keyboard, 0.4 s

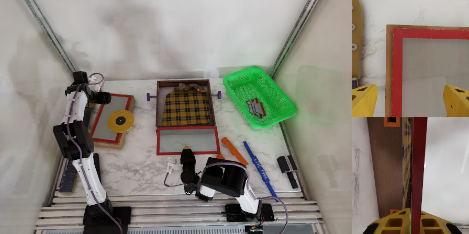R 39 902 379, -7 7 99, -3 -100 7, 2. L -400 867 652, 12 85 51, 99 -5 -14, 60. Camera 986, -1 85 52, 100 1 0

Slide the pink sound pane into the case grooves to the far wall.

R> x1
